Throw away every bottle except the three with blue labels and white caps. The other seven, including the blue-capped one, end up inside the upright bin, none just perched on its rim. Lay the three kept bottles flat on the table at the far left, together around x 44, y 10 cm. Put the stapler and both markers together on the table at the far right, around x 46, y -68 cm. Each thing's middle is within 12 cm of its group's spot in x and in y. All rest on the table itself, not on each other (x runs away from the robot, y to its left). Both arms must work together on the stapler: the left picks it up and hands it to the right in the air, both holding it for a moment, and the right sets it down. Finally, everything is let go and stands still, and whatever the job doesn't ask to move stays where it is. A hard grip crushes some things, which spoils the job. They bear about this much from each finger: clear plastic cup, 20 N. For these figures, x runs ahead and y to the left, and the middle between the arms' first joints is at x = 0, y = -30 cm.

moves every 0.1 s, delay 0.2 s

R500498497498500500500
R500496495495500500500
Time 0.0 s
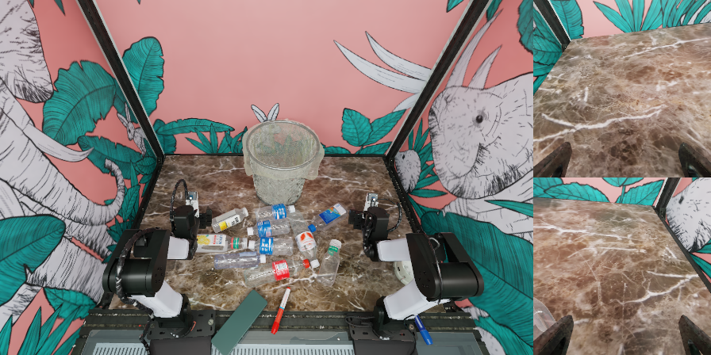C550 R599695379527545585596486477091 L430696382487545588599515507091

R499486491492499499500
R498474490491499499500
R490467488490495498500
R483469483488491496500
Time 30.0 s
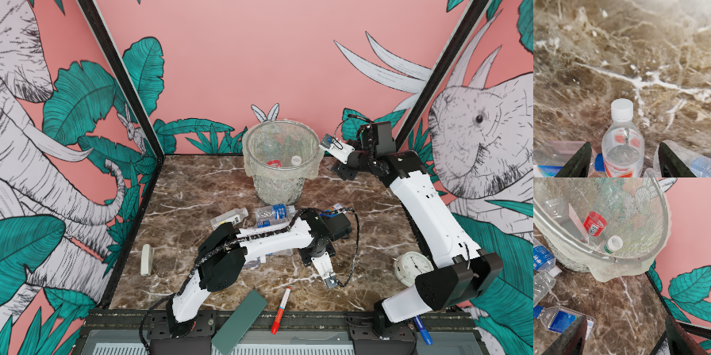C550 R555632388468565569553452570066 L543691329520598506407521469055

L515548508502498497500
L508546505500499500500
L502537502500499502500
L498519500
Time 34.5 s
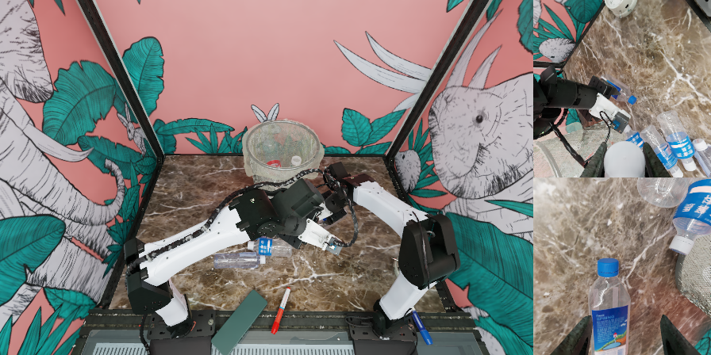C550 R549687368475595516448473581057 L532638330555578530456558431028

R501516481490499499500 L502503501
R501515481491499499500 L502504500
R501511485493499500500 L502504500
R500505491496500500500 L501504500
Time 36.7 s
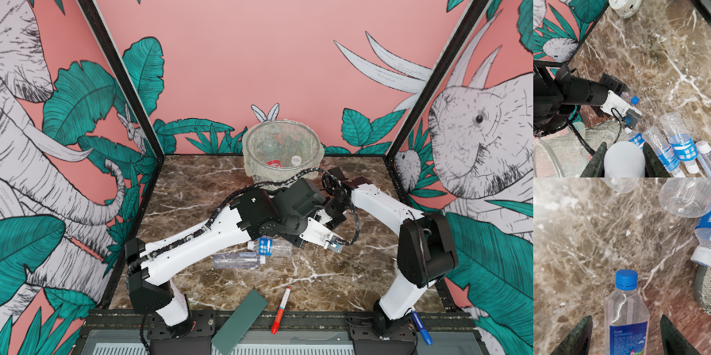C550 R549692363475597508448480583057 L532638331556577531458559431028

R486538515503501502500 L481437538506482485490
R488536512503501501500 L481432543507480483490
R492526510502501501500 L487432548508481480490
R494520506502500500500 L494436553508482479490
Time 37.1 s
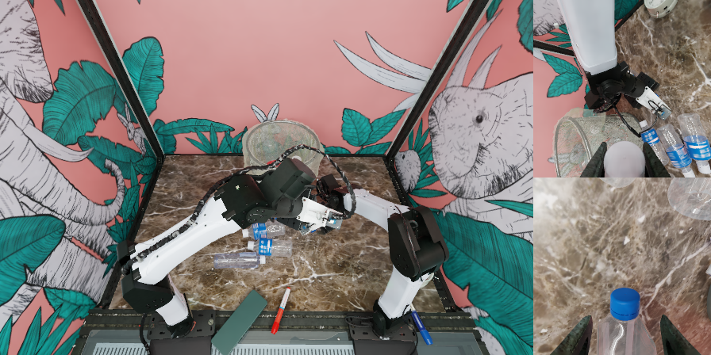C550 R546702365474596508448479583057 L529621340562566543477567429028

R497512504501500500500 L501439559509484475490
R500507501500500499500 L508435564511486471490
R501504502500500499481 L509434568512487465490
R501504502500500499481 L511431571513488460490
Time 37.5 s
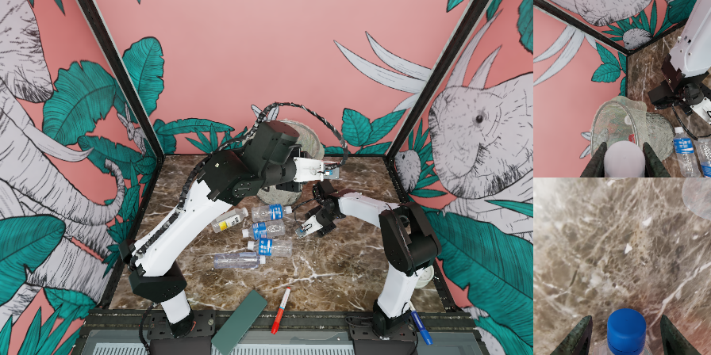C550 R544708365474596508448479583057 L527600357565547560506575435028

R501504502500500499470 L509442573509489455490
R501504502500500499480 L507449575505490451490
R501504502500500499489 L501470576498492449490
R501504502500500499490 L497486576492493448490
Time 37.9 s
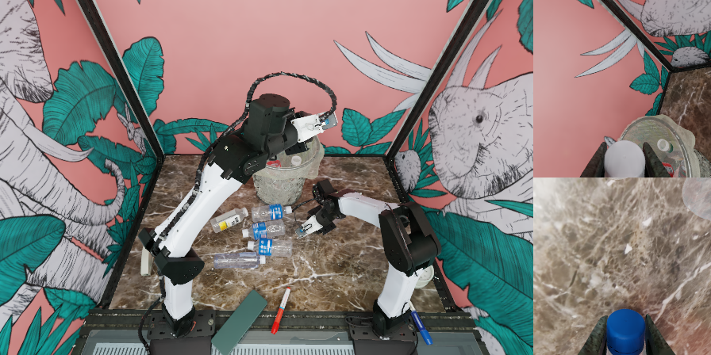C550 R544708365474596508448479583030 L529586381565518574542572445028

R503494498498501499482 L491503574487494450490
R504483494497502498482 L488516572484496451490
R506460493499507499482 L487528565484497457490
R506438494501511501490 L485534559485497461490
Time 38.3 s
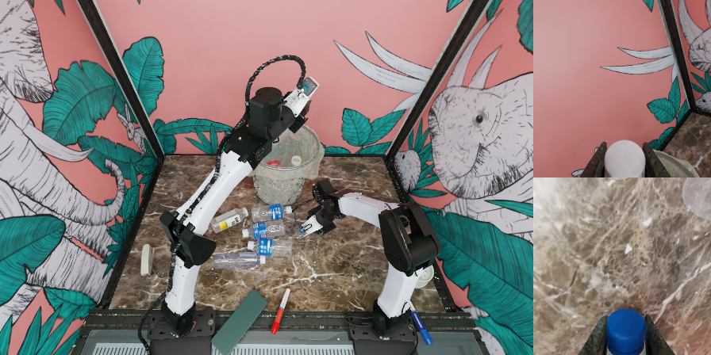C550 R544708364474596507448480583029 L526588407558499582576539447028

R504412502509516505490 L489537543489498473490
R502397508515520508490 L493538531493499483490
R501395511517524511490 L497533517497500492490
R501399511516526513490 L500527508499501498490
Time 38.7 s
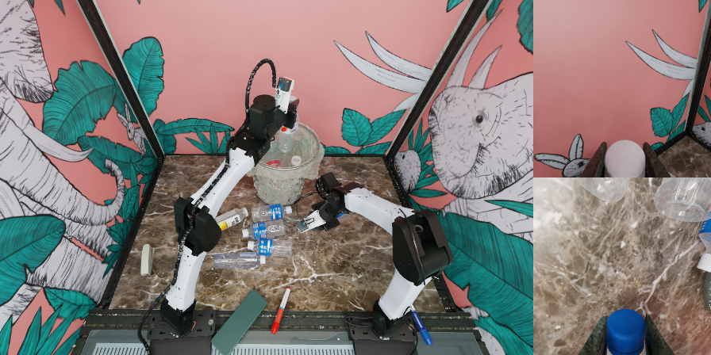C550 R545693364474596511457478588029 L521603427550498586586504450028

R499402513515526515490 L501516503500501500514
R497403515516526516490 L500506501501501501507
R494404518516524518490 L499496500503501500524
R493406519517522519490 L499496500503501499517
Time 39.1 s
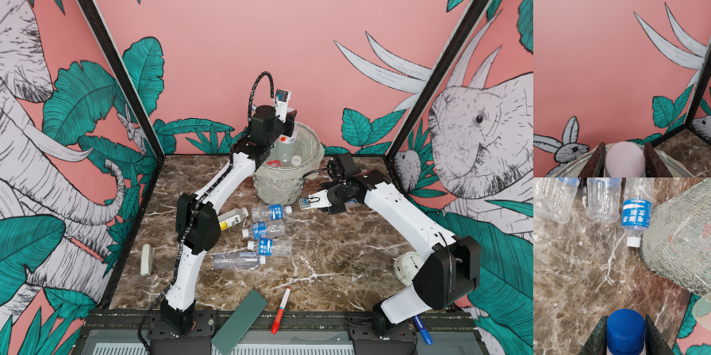C550 R544664368467588534482459589029 L521614430550503587587499450034

R494417518516518518490 L496494494503501500511
R494427516515514516490 L493493489503501500500
R496443512512510512490 L481499472499502506500
R496452511511507509490 L469492454498504511500
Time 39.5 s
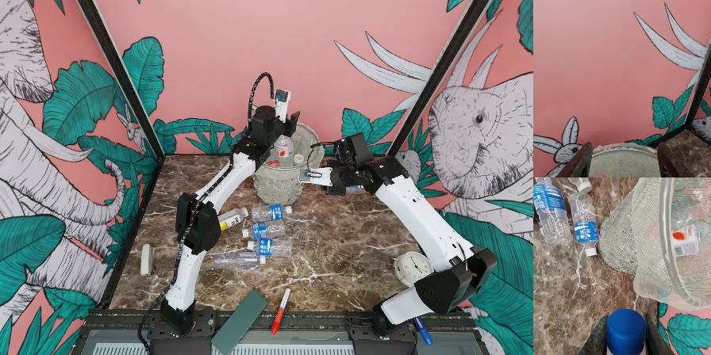C550 R540640374462577552506446584029 L521616430550503587587499450054

R498467508509504505490 L453492435493506519500
R499478506507502503490 L443496424489508526500
R500483505506501502490 L438511420485510529500
R501482505506501502490 L439530420480511531500
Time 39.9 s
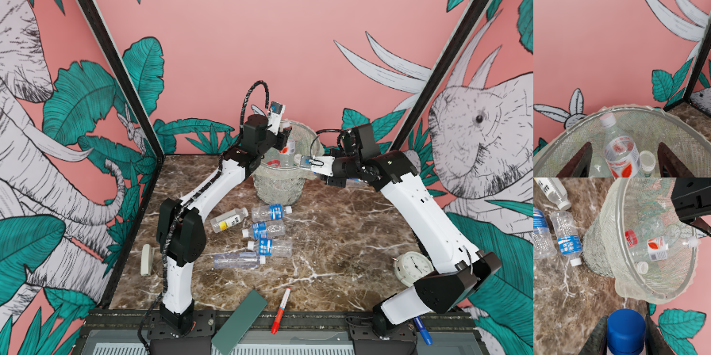C550 R539631376460571558514442580029 L512622418550519584585505448054

R501482505506501502490 L443549426477512531500
R501481505507501502490 L446559430475513530500
R501482504506501502490 L451567438475513528509
R501485504505501502490 L454569444477514525509
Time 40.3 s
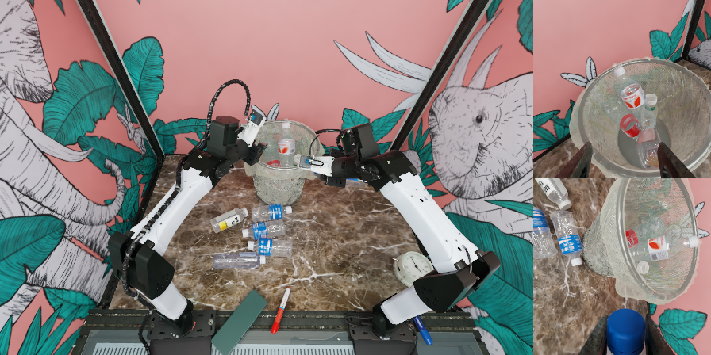C550 R539631377460571558514442580029 L492623396547543577579518441054

R500488503505501502490 L460572453479514522510
R500492502504500501490 L463574459480515519506
R500495501 L468576467480515517508
R501496500 L472577471480515514505
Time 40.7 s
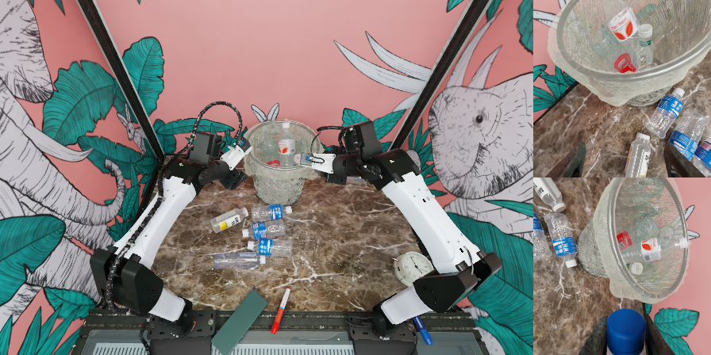C550 R539628377460568561515440578029 L476643383540569560569521430067

R501497499 L478579477478516512508
R501498498 L483586482476516511506
R500498498 L490581488477514509508
R501499498 L495572490479512506505
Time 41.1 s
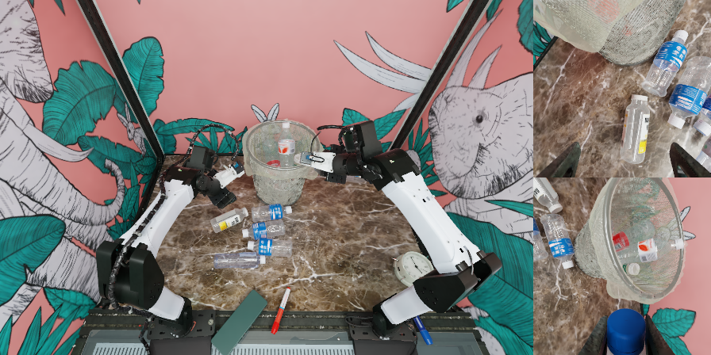C550 R539627378459567562516438577029 L466665377533585542558516420076

L500552494486508503500
R500502500 L503538496491505500500
R499503500 L503521494495503499500
R500503500 L502514490495502499500
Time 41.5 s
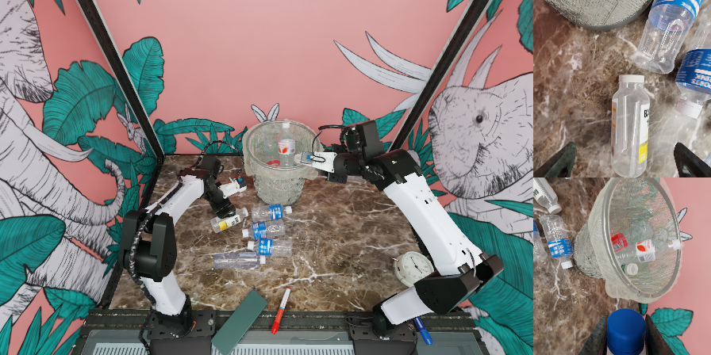C550 R539626378459566563515437577029 L465687378529593522551505414082

R500503500 L502511488494502499500
R500503500 L501510487494502499500
R499503500 L501510487494502499500
R499502500 L501510487494502499500
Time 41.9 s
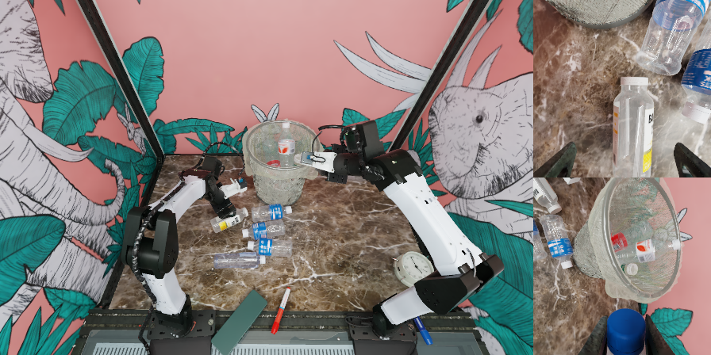C550 R539626378459566563515437577029 L465688379529593522550505414082

L502510487494502499500
L501510487494502499500
L501510487494502499500
L501507489495502499500
L500504493497501500500
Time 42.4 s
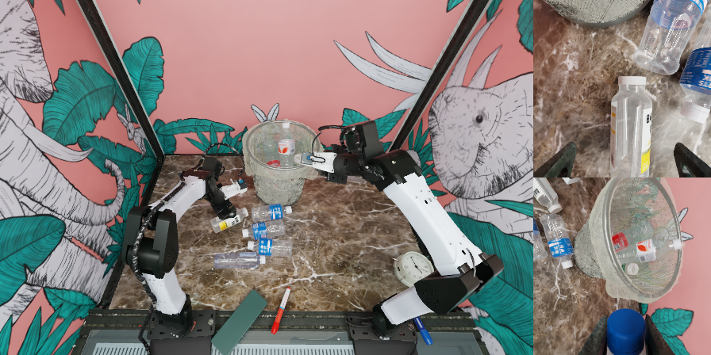C550 R539626378459567562515438577029 L465689378529593521550503414082

L500501497
hold
hold
hold
